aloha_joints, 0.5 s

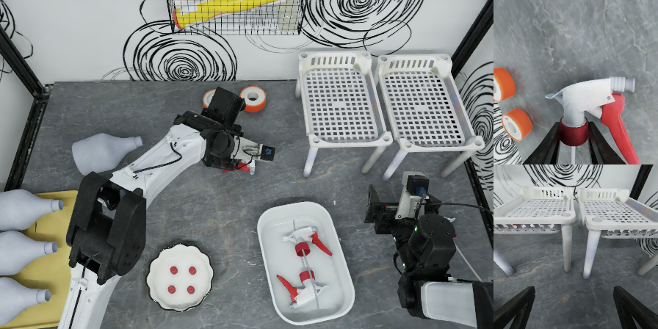R joints -3 87 12 59 -1 -1, 361 -320 108, 96 -2 -28, -2 -100 1, 90. L joints -29 140 116 -41 1 75, 498 23 49, 38 -22 -90, -89 18 -42, 31. Camera 6 1 845, 50 -1 -87, -2 -100 0
[-0.511, 2.440, 2.030, -0.715, 0.017, 1.305, 0.34, -0.057, 1.524, 0.205, 1.035, -0.019, -0.026, 1.00]

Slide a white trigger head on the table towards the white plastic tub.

[-0.511, 2.395, 2.021, -0.718, 0.015, 1.288, 0.26, -0.057, 1.524, 0.205, 1.035, -0.019, -0.026, 1.00]
